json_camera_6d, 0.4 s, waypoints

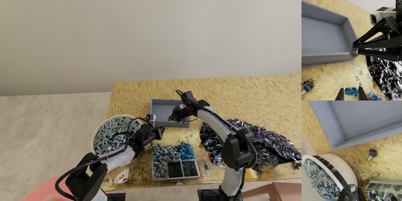R 132 113 862, -54 37 76, 68 72 13, 12. L 70 166 817, 67 -28 69, 69 -11 -71, 16. Camera 896, -2 -66 -75
{"right": {"position": [0.132, 0.113, 0.862], "rotation": [0.500, -0.585, 0.638, 0.678, 0.723, 0.131], "gripper": 0.012}, "left": {"position": [0.070, 0.166, 0.817], "rotation": [-0.277, -0.953, -0.121, 0.693, -0.111, -0.713], "gripper": 0.016}}

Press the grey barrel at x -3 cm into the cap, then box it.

{"right": {"position": [0.124, 0.112, 0.849], "rotation": [0.500, -0.563, 0.658, 0.651, 0.745, 0.143], "gripper": 0.008}, "left": {"position": [0.085, 0.141, 0.827], "rotation": [-0.298, -0.943, -0.145, 0.690, -0.108, -0.716], "gripper": 0.013}}
